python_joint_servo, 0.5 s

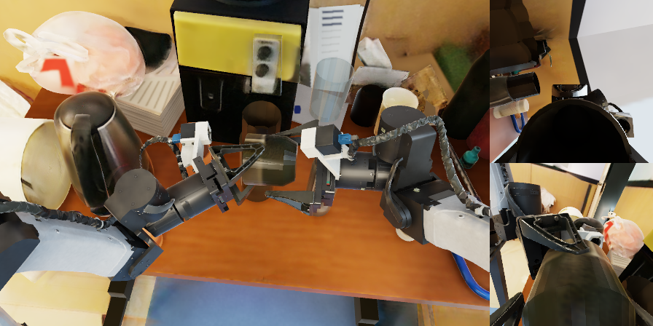R joints 19 75 38 22 -60 -26, 269 -62 246, 17 98 -12, 96 -14 24, 92. L joints -44 96 33 77 20 -86, 275 -34 250, 42 -88 22, -23 13 96, 75. Camera -84 -3 735, 59 -2 -81, -1 -100 1
right.servo_j([0.338, 1.307, 0.668, 0.388, -1.051, -0.460])
right.gripper.move(0.092)
left.servo_j([-0.768, 1.680, 0.569, 1.345, 0.345, -1.496])
left.gripper.move(0.075)

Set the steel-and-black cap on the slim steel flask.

right.servo_j([0.342, 1.315, 0.672, 0.443, -1.031, -0.427])
right.gripper.move(0.093)
left.gripper.move(0.034)
